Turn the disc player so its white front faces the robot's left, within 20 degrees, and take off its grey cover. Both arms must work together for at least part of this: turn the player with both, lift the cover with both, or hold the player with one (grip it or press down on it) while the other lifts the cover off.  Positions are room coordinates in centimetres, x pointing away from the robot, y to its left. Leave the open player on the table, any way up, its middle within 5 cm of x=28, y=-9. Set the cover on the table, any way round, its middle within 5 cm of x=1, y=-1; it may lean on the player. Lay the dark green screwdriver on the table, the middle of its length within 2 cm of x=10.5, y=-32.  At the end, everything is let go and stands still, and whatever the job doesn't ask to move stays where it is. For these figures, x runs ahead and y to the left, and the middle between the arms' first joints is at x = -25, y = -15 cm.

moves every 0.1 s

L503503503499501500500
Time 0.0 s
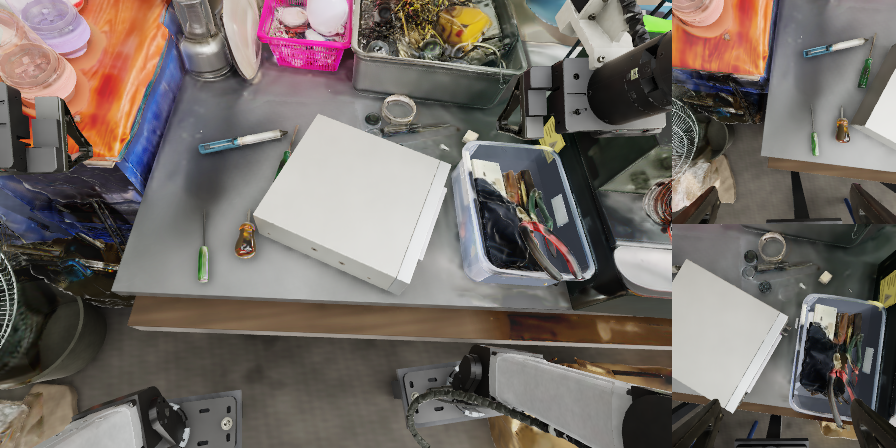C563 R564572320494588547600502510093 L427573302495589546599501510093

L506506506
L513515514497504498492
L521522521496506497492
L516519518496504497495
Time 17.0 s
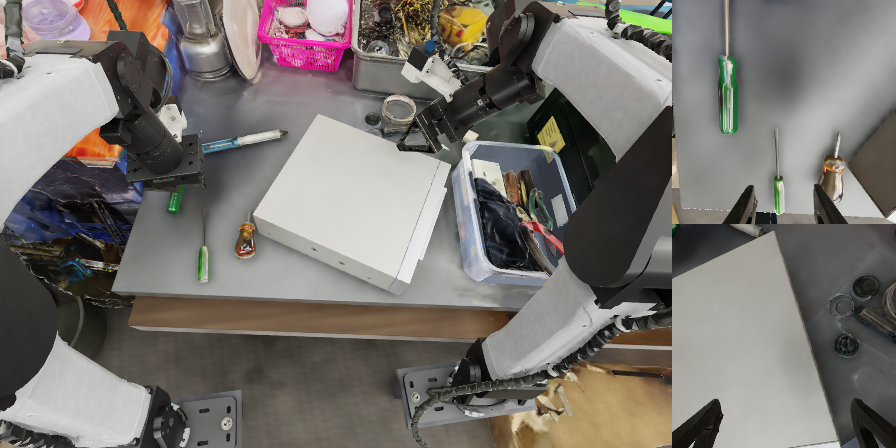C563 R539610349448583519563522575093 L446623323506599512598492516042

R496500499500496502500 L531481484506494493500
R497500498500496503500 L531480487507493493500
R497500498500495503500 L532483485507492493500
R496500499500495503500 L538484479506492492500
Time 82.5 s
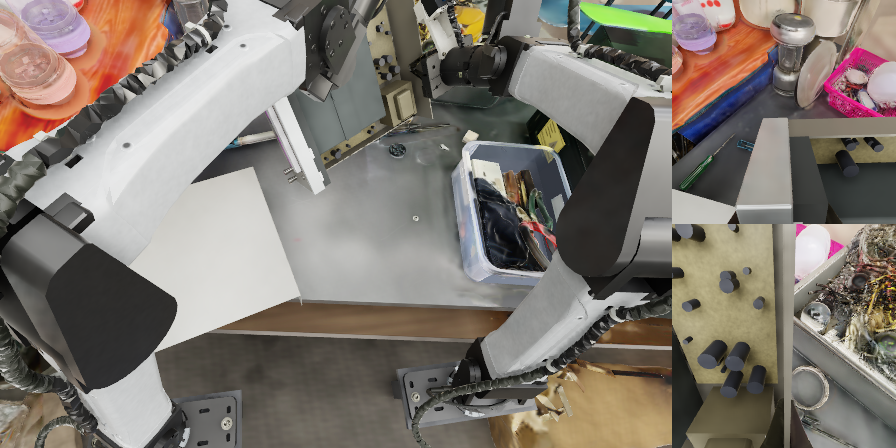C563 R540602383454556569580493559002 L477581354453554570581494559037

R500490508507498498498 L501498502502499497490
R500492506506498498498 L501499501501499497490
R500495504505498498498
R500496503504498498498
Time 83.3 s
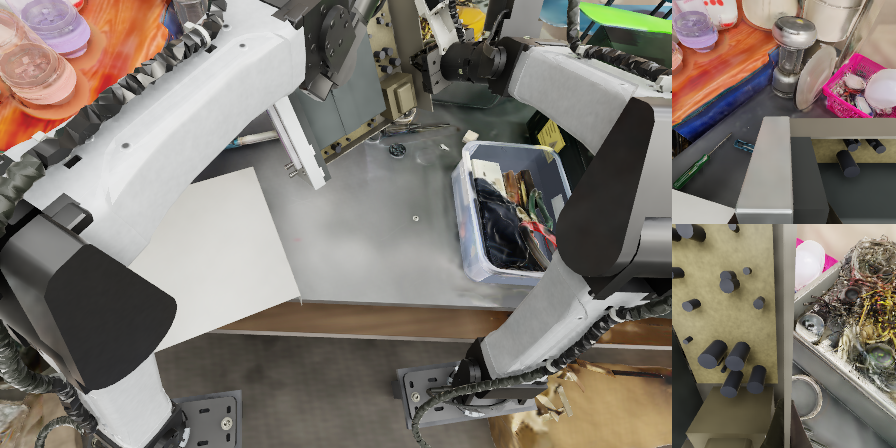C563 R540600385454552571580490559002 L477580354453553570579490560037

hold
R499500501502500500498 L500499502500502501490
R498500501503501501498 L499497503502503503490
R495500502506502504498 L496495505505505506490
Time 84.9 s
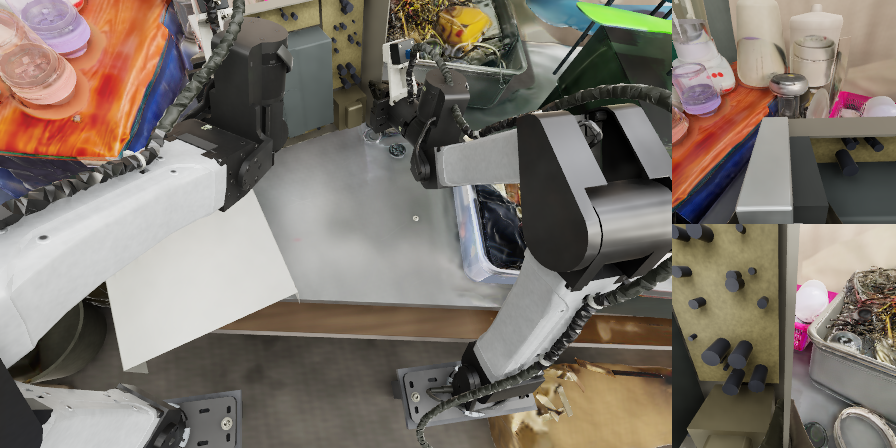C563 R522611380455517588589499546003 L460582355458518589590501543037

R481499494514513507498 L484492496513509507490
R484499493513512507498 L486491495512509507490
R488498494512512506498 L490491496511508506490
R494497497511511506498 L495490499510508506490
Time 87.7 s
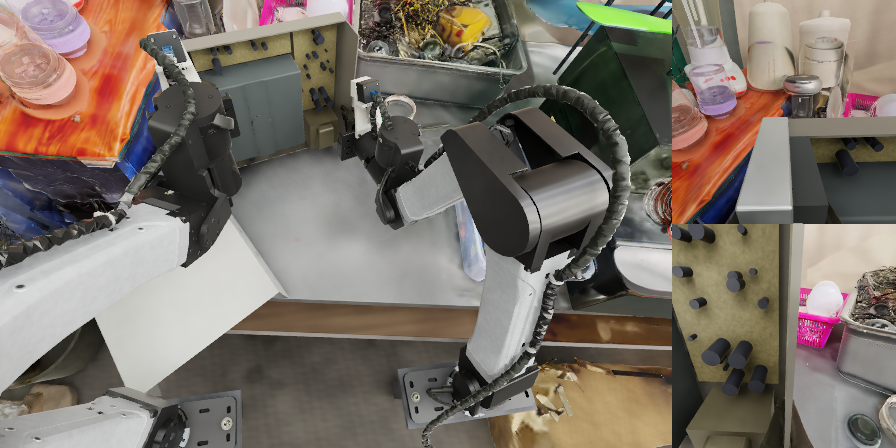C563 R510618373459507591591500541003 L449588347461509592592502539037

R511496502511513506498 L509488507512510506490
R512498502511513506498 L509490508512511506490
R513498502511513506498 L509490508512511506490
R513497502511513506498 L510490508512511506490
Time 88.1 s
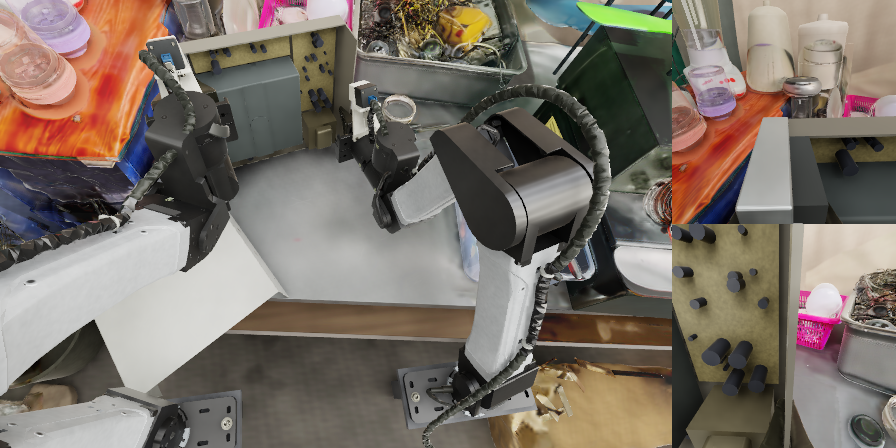C563 R510619373460505591591500540003 L449589347462507592592502538037

R513494502510513506498 L510487507512510506490
R514491502510513506498 L511484507512510506490
R515489502511513506498 L512482507512510506490
R515489502511513506498 L512481506511509506490
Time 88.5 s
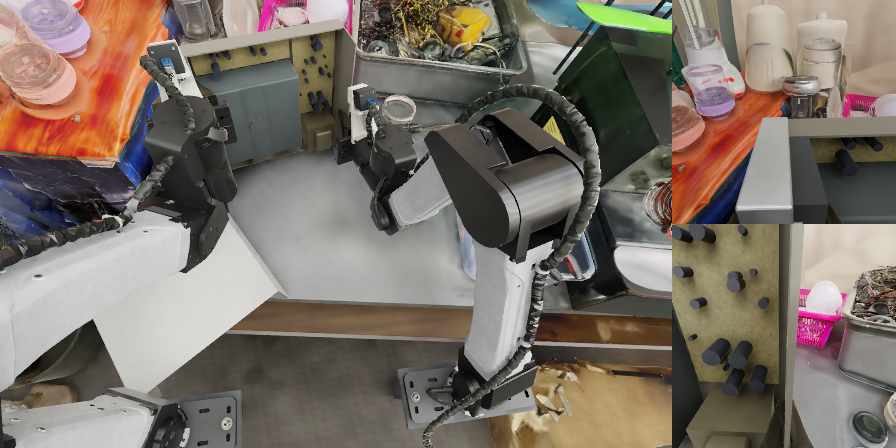C563 R509621372461505592592500540003 L448590348463506593593503537037

R515488502511512505498 L512482506511509505490
R516485503511512505498 L512480505511509504490
R515484502510510504498 L511480504511508504490
R515483502509509504498 L511480503510507503490
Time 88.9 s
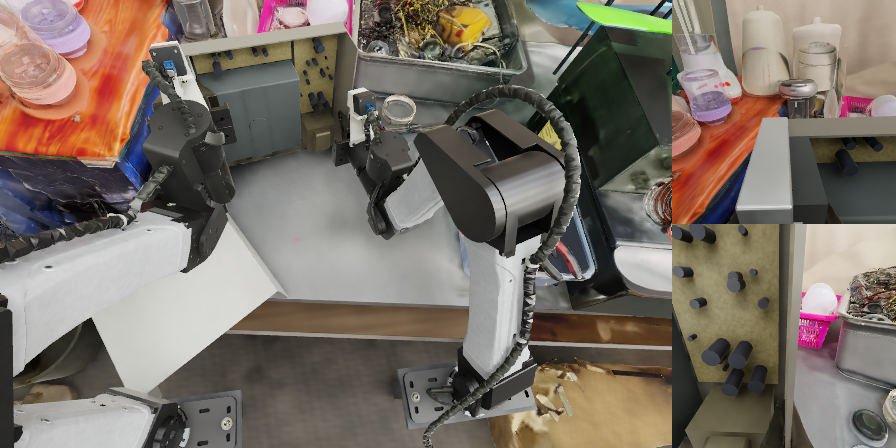C563 R509621372464502593593501536003 L448590349465503594594504535037

R514483502508508503498 L511481502509506502490
R513483502508507503498 L510481502508505502490
R512483503507506503498 L509481501508504502490
R510483503507505502498 L507482500507504501490
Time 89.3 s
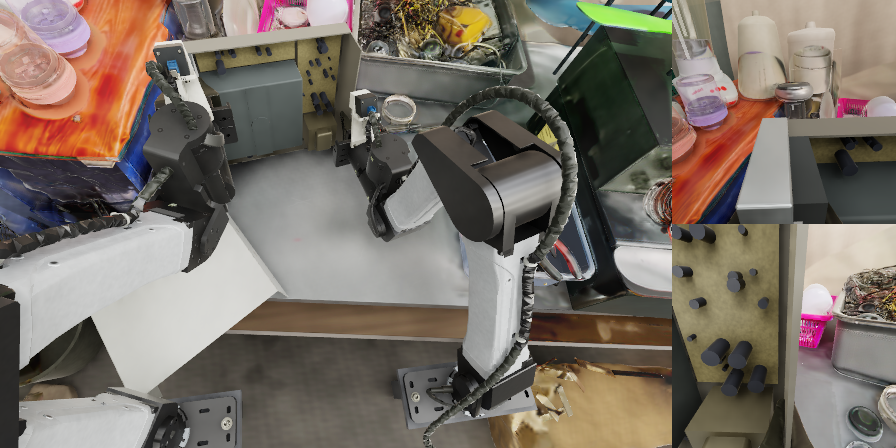C563 R510621372466501594594502534003 L449590349468501595594505532037

R508483503507505502498 L506483500507503500490
R508483503507504501498 L505485499506502500490
R507483503507504501498 L504486499506502499490
R507483503507504501498 L502486499506501499490
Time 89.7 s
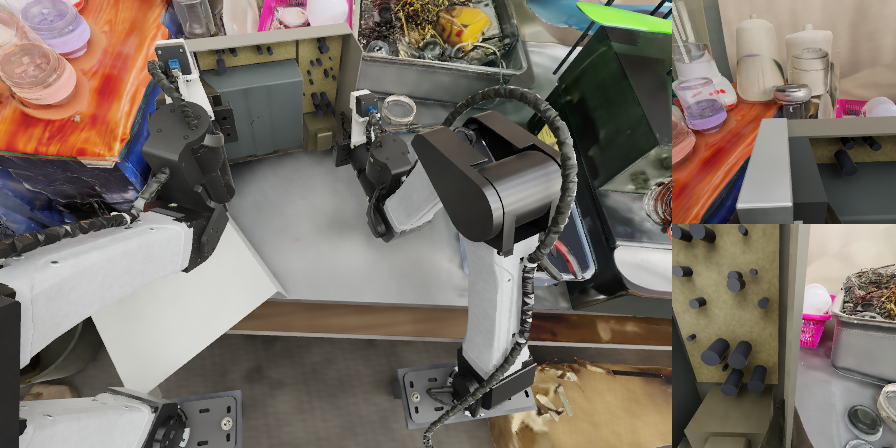C563 R511621372466501594594502534003 L450589350468501595595506532037

R506483502507503501498 L501487499506501499490
R507482504508503500497 L500488500506501498490
R505481505508502499497 L499489501506500496490
R505480507508502498497 L499491502507500495490
R505480509508502497497 L499493504507500495490
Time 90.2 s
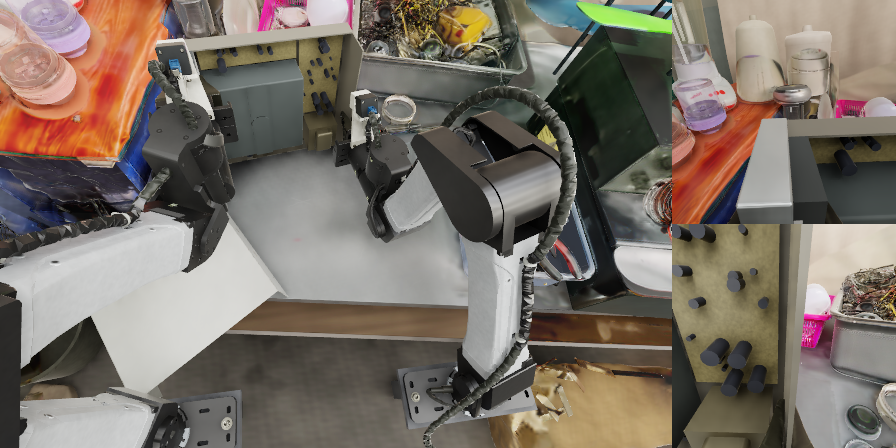C563 R511621372467501594594502533003 L450589350469500595595506531037

R504483509508501497497 L499496504506500495490
R502485508507500497497 L498498503506500495490
R499489507506499498497 L498499502504500496490
R497493506505499499497 L498501501504500496490
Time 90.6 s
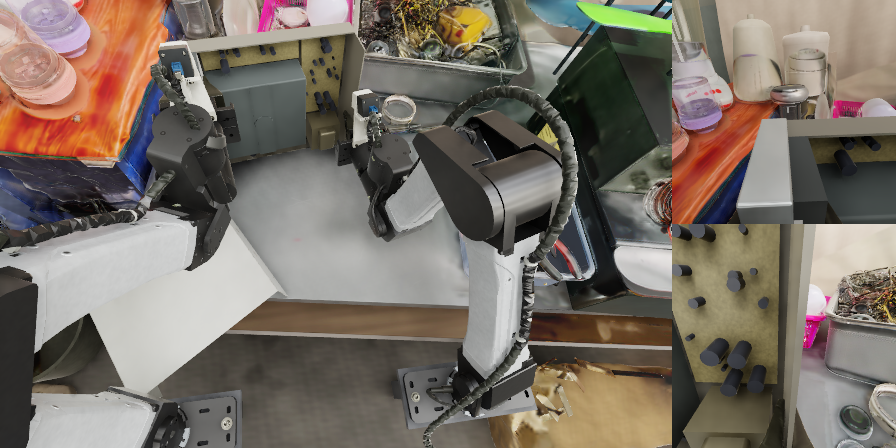C563 R512621373468501595595500532003 L450590351470500595595505530037

R496493506504498499497 L497501501503499496490
R495496505503498499497 L497503501502499497490
R495499504502498499497 L497505501501499497490
R494501504502497499497 L497507501501499497490
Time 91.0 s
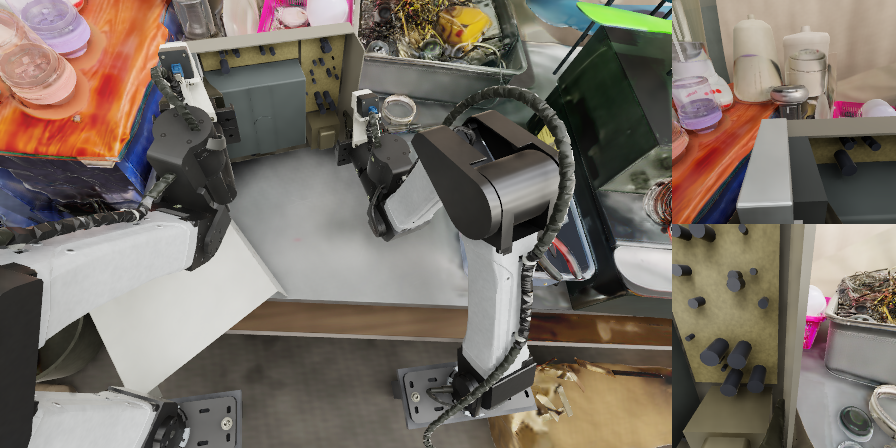C563 R512621373468500595595499532003 L450590351470499595595504530037

R494503503501497499497 L497509501500499497490
R493506503500497499497 L497510501
R493506502499496499497 L497510501
R493505502499497499497 L498510501
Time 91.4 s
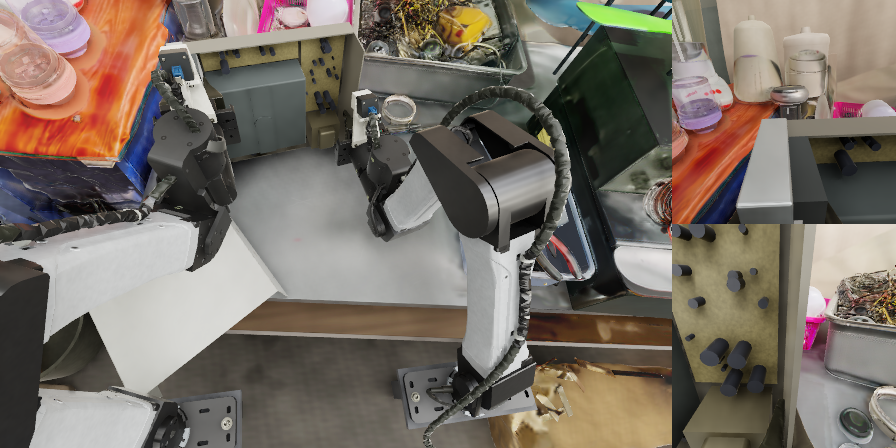C563 R512621373469499595595499531003 L450591351470498595595504530037

R494505502499497499497 L498509501
R493506502499496499497 L498509501499499497490
R494505503499497499497 L498509501
R493505502499496499497 L498509501
R493505502499496499497 L498509501
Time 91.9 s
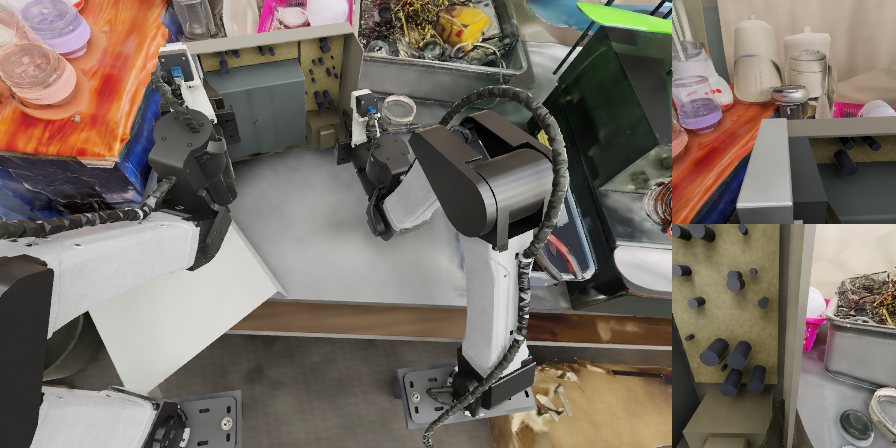C563 R512621374469499595595499531003 L450591351469498595595504531037

R494505501498497499497 L499508500
R495505500498497499497 L499507500
R496505499498498500497 L499506500
R498505499498498500497 L500505500
R497505499498498500497 L500505500
R498505499498498500497 L500505500
R497505499498498500497 L500505500
R497505499 L500505500
R497505499 L500505500
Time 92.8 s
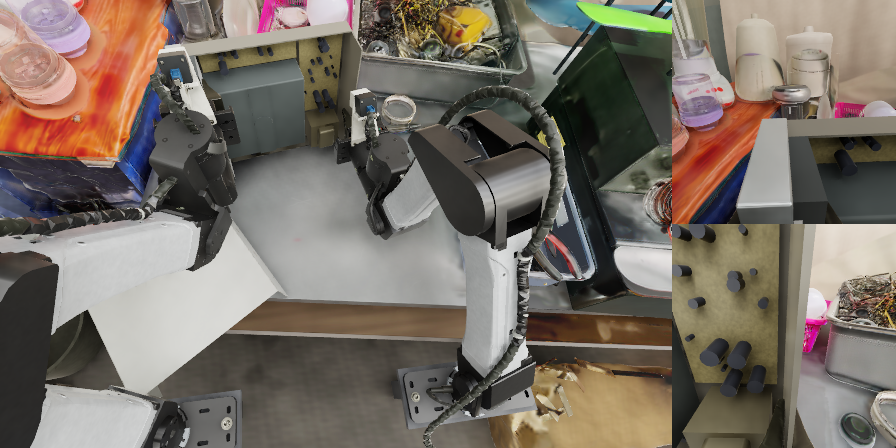C563 R511621374468498595595498532003 L450592351469498595595503531037

R498505499 L500504500
R499505499 L500504500
R499505499 L500504500
R499505499 L500504500
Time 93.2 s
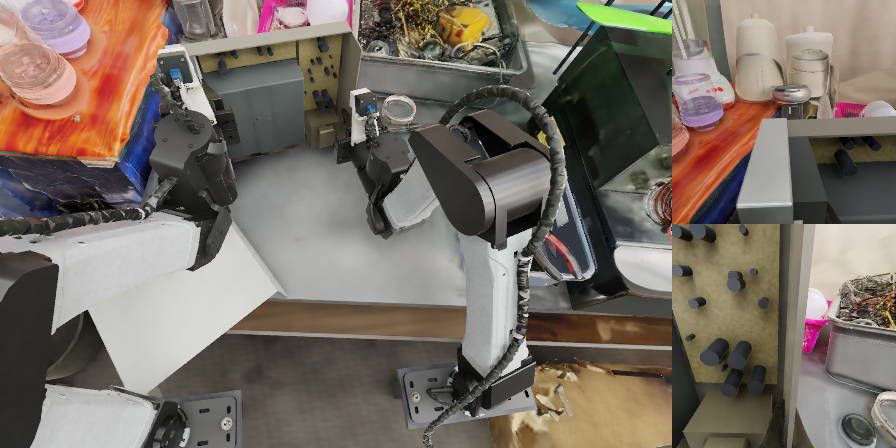C563 R511621374467498595595498533003 L450592351468498595595503532037

R499505499 L500504500
R500505499 L500504500
R500505499 L500504500
R500505499 L500504500
R500505499 L500504500
R501506500497500501497 L500508500497500499490
R502507500496501502497 L499512500496500500490
R502507500496501502497 L499512500496500499490
R502508500496501503497 L499514500495500499490
R502510500495501503497 L499516500494500499490
R502506500497501502497 L499510500496500500490
R500502500499500501497 L500504500498500500490
R500502500 L500504500
R500502500 L500504500
R500503500 L500504500
R500503500 L500504500
R500503500 L500504500
R500502500 L500504500
R501502500 L500504500
R501502500 L500504500
R501502500 L500504500
R500502500 L500504500
R500502500 L500504500
R500502500 L500504500
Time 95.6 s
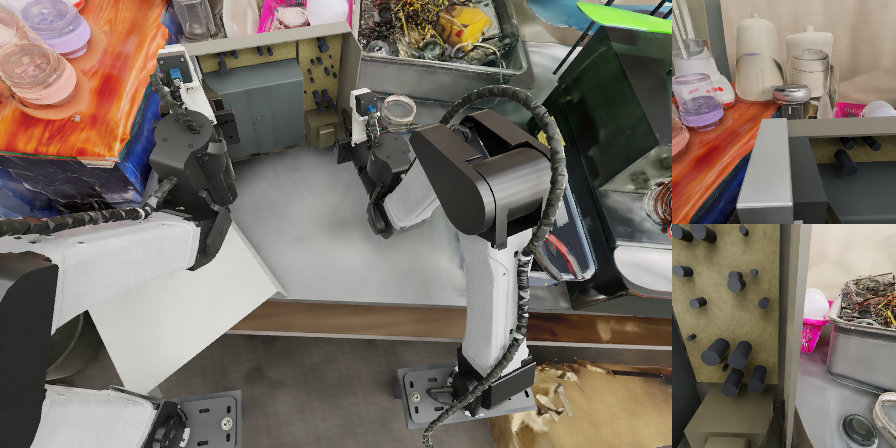C563 R511621374467498594594498533003 L449592351468498595595503532037

R501502500 L500504500
R501502500 L500504500
R501502500 L500504500
R501502500 L500504500
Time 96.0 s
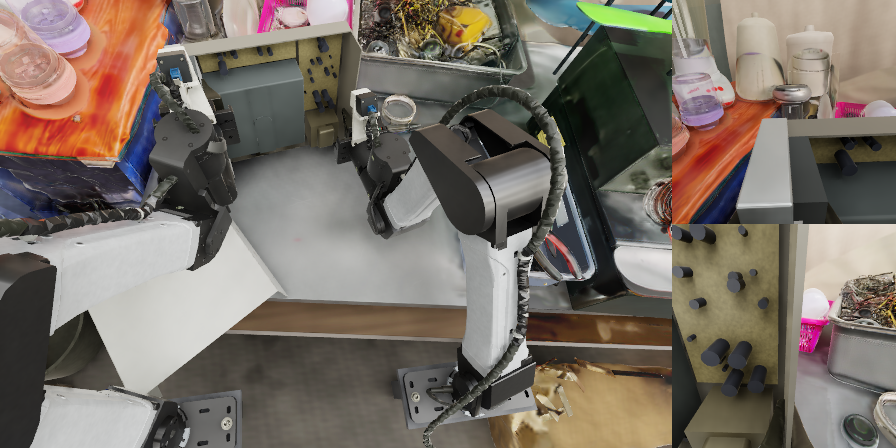C563 R511621374466498594594499534003 L449592351468499595595502532037

R501502500 L500504500
R501502500 L500504500
R501502500 L500504500
R501502500 L500503500
R501502500 L500503500
R501502500 L500503500
R501502500 L500503500
R501502500 L500503500
R501502500 L500503500
R501502500499501500522 L500503500499500500517
R500502500499501500522 L500503500499500500517
R501502500499501501516 L500503500499500500516
R501503500498501502500
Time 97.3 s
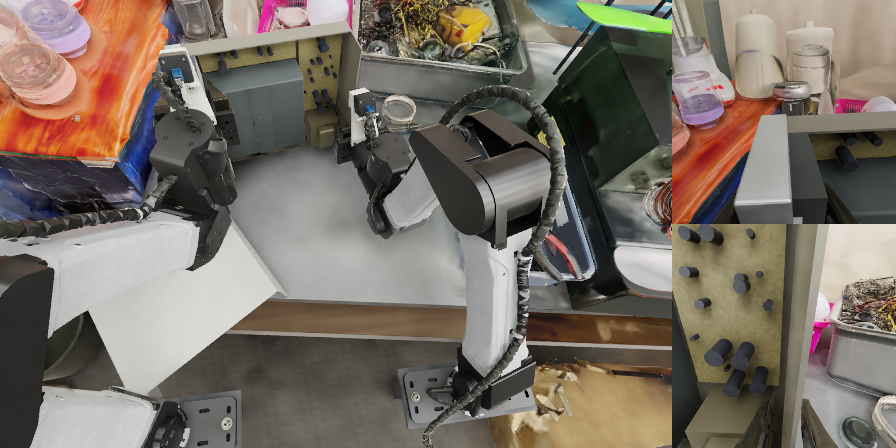C563 R511621374466498594594496534023 L449593351468500595595504532053

R502503500498501502500
R502503500497501502500
R502502496498500502500 L501498498
R502501492 L502497496502500499500
R506501482 L504497489
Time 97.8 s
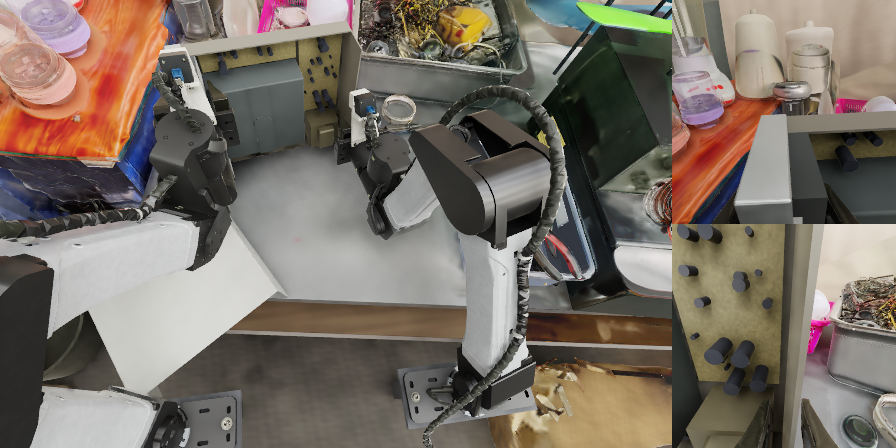C563 R511622373466499594594497534023 L449592351468500595595504532053

R509500472 L505497483
R511494463499498499500 L507499474
R511490458497496497500 L510500470
R508485469499496498500 L507500477
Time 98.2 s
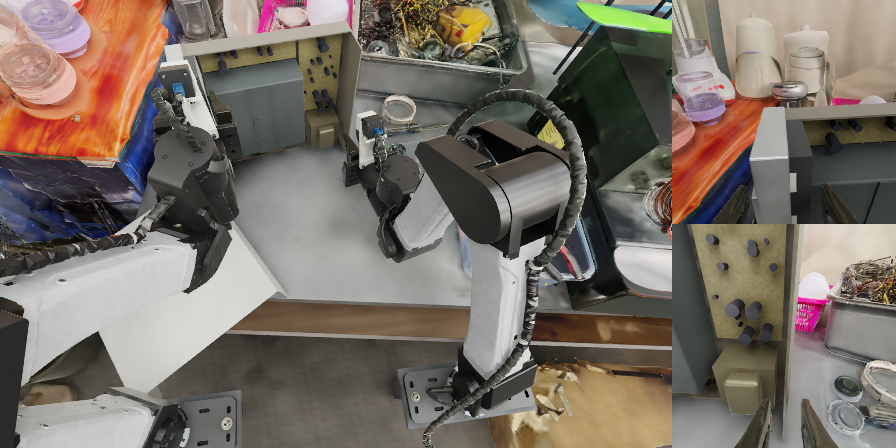C563 R515625362465505593593497535023 L452592344470499595595504530053

R501481469500496497500 L503501481497499498500
R495486465498496495500 L501502483492499497500
R493491455496495493500 L502506480487500497500
R495493468497497495500 L503511485488500498500
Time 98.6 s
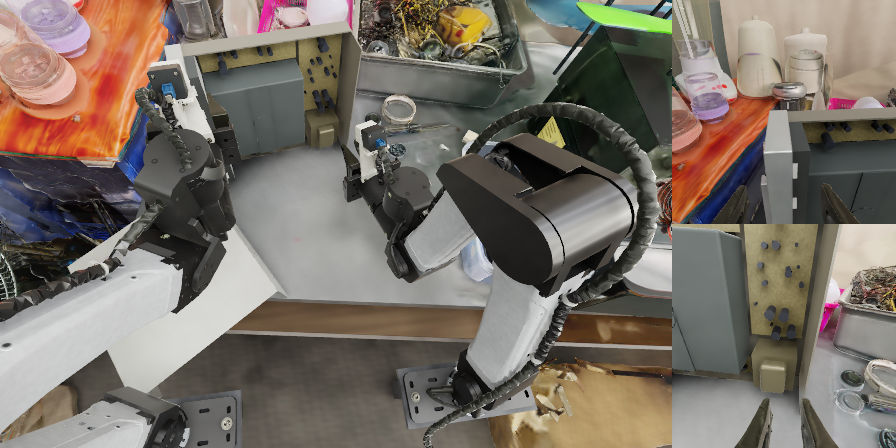C563 R512620351459507591591495542023 L453588338471503596596502529053

R498495472497499495500 L502517490486500498500
R499499472496500494500 L501518493485501498500
R497499464495499493500 L501512492485501498500
R496496463495499493500 L501504492487502497500
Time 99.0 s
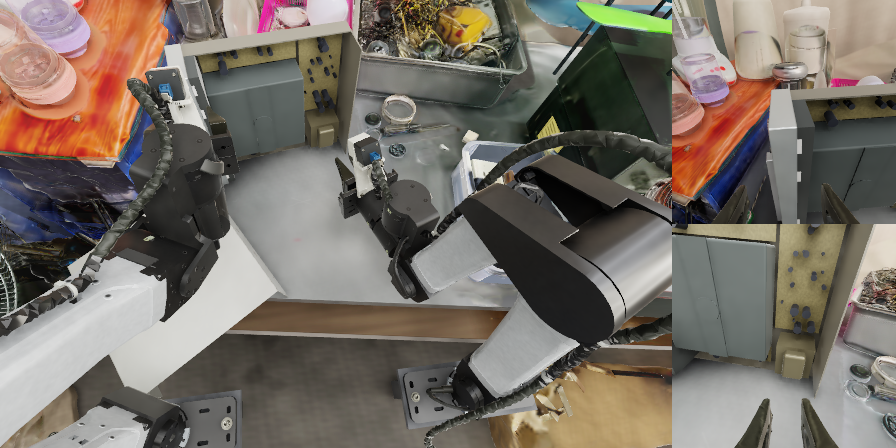C563 R509618341455511589589493545023 L452590335471515595596504529053

R497498461494500493500 L501504492486502496500
R498502458493500492500 L500509492484502496500
R499505456492500491500 L499511491482502496500
R503509466493501491500 L498511492485501497500
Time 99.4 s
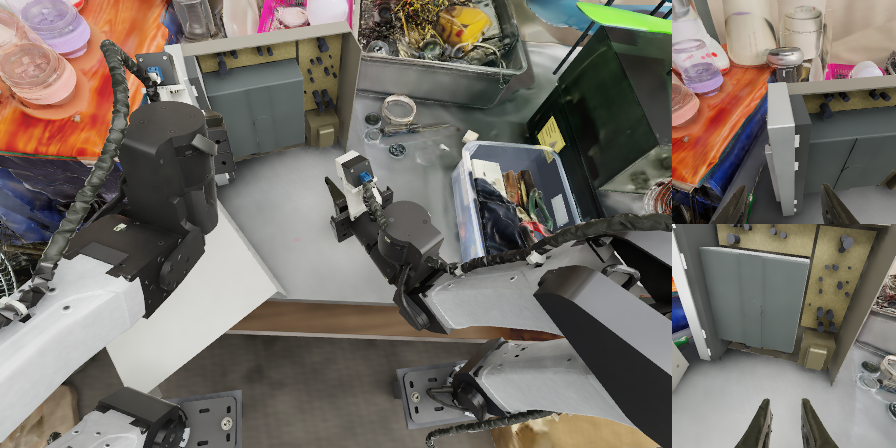C563 R505613328451514586586490550023 L453589334475527593597504525053

R503513466492502490500 L498510491485502497500
R503519464491502489500 L498510491484502497500
R501519457491501489500 L497507490483502496500
R506516470492503491500 L499505492487501497500
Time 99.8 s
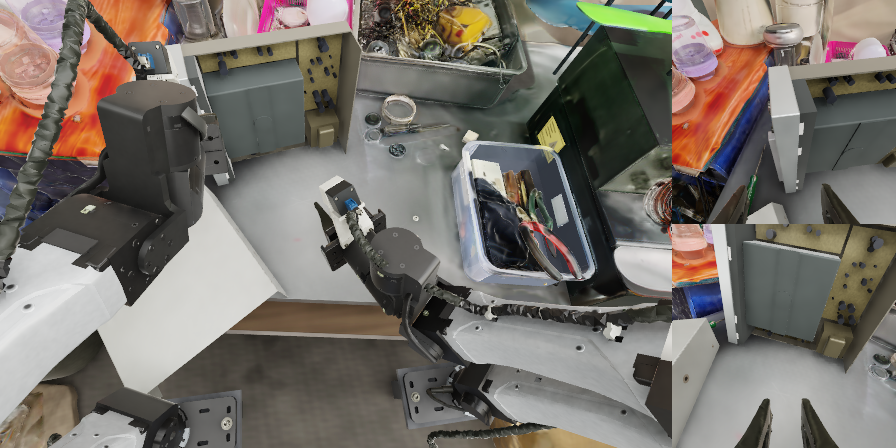C563 R501613317448520583583487554023 L452590332477539589597505523053

R508521471492504491505 L499506490486501497500
R507526469491504490505 L498508489485502497500
R503526461491502490500 L496505489484502496500
R508521473494503492500 L498506491488501497500
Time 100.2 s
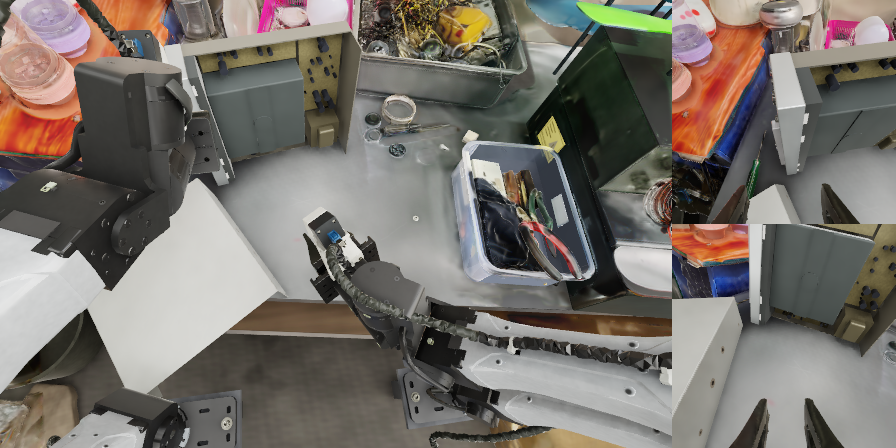C563 R497616305446528580580485559028 L451590329480550584598504520053

R510523476494505492500 L499508490486501497500
R509526475494505491500 L500510490484502497500
R504528466494503491500 L498507490483501496500
R507521478496504493500 L499508492487501497500
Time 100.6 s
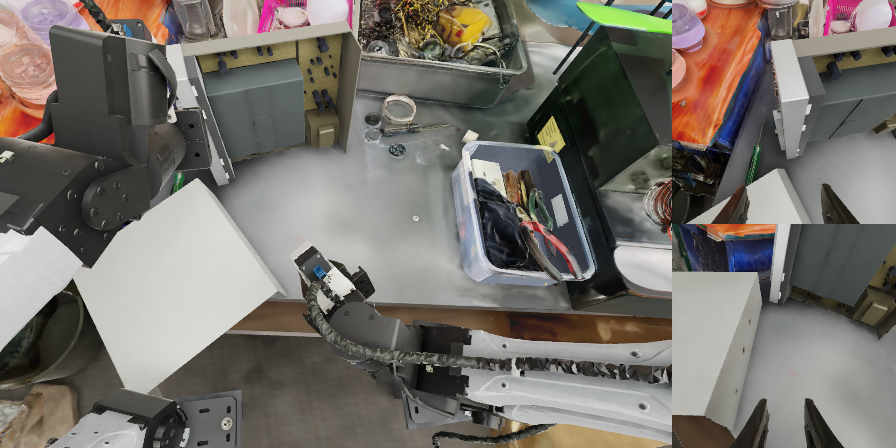C563 R495622294446536576576483562028 L451589327484559579598503518053

R507520480498506495500 L499511490485501497500
R504518479499508498500 L499512490484502497500
R499518471500506499500 L498508491483501497500
R502510482501507501500 L499507492486501498500
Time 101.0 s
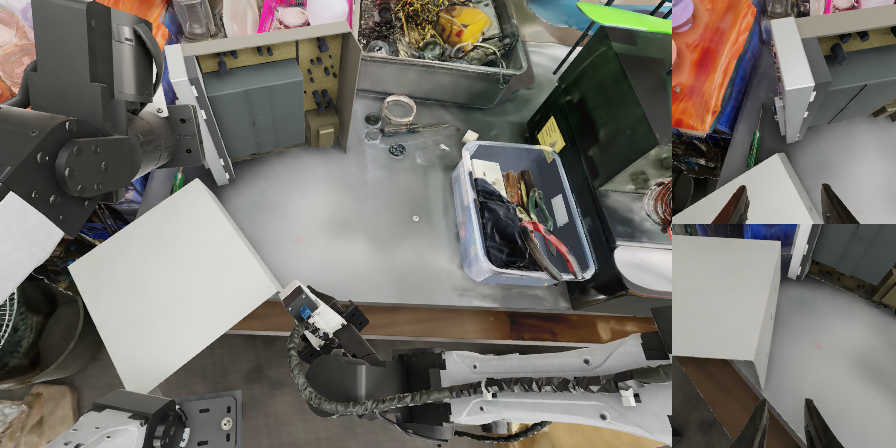C563 R493631282447542573573479565028 L450589325487570570599502516053

R501507491502509504500 L499509489485502498500
R499507496502509504500 L498510488484502497500
R496509496502508503500 L497508489484502497500
R495502497501506505500 L499508491486502498500
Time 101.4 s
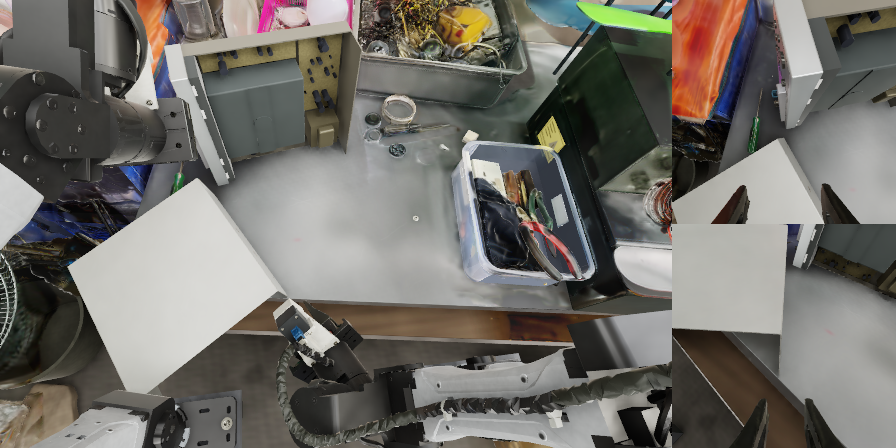C563 R492636278450543575575478562028 L449589323491578562599500515053

R495499502501506506500 L500509490486502499500
R496499505502505505500 L500509490487502499500
R496501505502505503500 L499507492488502499500
R496501506502504503500 L498507492489502499500
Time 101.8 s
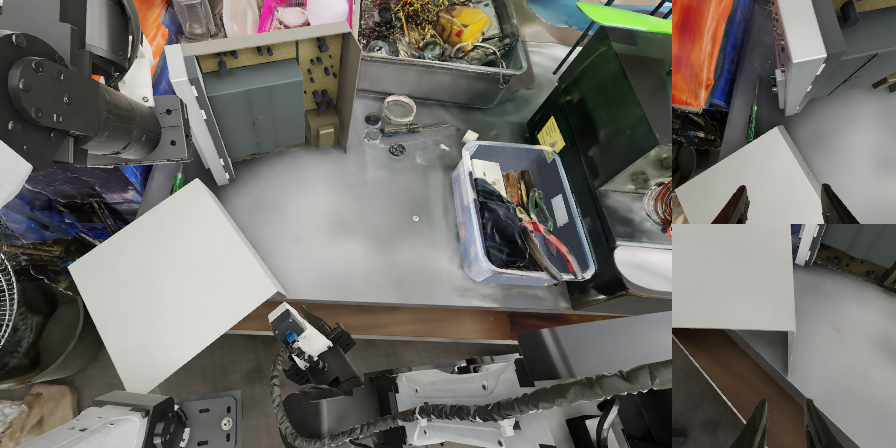C563 R490638278450542576576479561028 L449589321494583555599499513053

R496499506502504504500 L499506493490502500500
R497500506502504503500 L499507493490502500500
R497500506502503502500 L499506494490502500500
R498498506502503502500 L499506495492501500500
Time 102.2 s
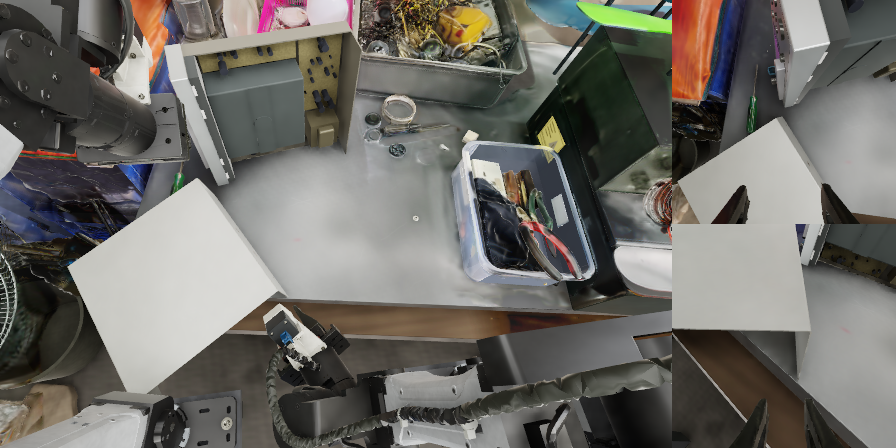C563 R488640278450542576577481561028 L449589319495587550599498512053

R501496506502503502500 L499506496494500500500
R503496506502503501500 L499506497496500501500
R504496506502503500500 L499506499496500501500
R504497506502503499500 L499505499497500501500
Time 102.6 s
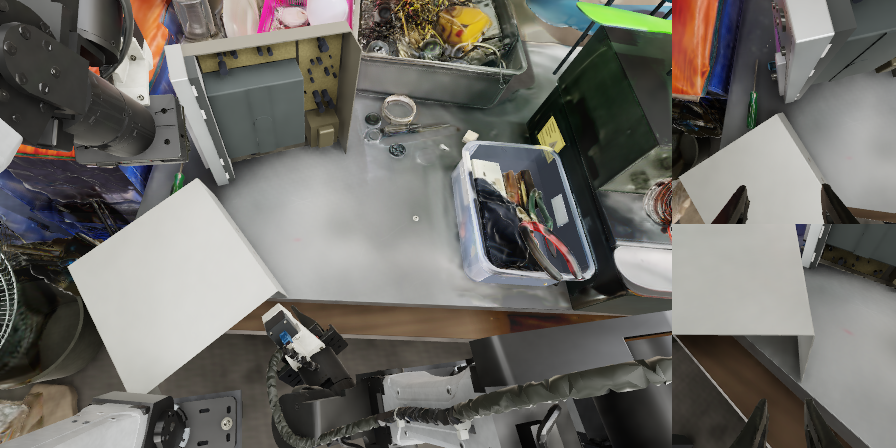C563 R487639278449541576577482561028 L449590318496588547599499512053

R505497506502503499500 L499504500
R504497506502503499500 L499502500
R504498504502502499500
R503498503
